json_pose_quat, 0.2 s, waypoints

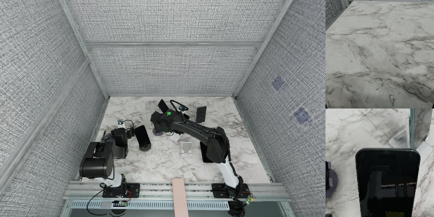R 354 -30 165, 61 -44 -66, -59 -81 -1, 98. L 367 350 66, 89 24 -40, 23 -97 -8, 98. Camera -127 67 876, 64 1 -77, 0 -100 -1
{"right": {"position": [0.354, -0.030, 0.165], "rotation": [0.123, 0.865, -0.284, 0.396], "gripper": 0.098}, "left": {"position": [0.367, 0.350, 0.066], "rotation": [0.097, -0.832, -0.074, -0.541], "gripper": 0.098}}

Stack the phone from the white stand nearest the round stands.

{"right": {"position": [0.374, -0.047, 0.149], "rotation": [0.132, 0.872, -0.288, 0.373]}}
